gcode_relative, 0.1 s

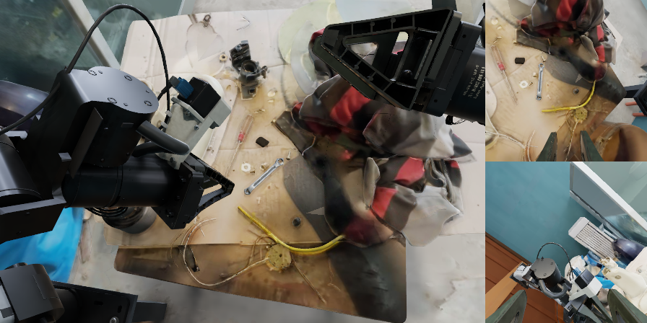R 266 -27 328, 14 98 14, 61 3 -79, 80. L 187 80 158, 30 -59 -75, -53 -75 39, 24. Camera 53 -3 559, 38 13 -92, 16 -98 -8

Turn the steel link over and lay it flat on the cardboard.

T1 G91 G1 X0.0 Y0.0 Z0.0 A0.0 B0.0 C0.0 S80.5
T2 G91 G1 X7.1 Y-3.6 Z-13.2 A3.7 B0.6 C-0.5 S25.0
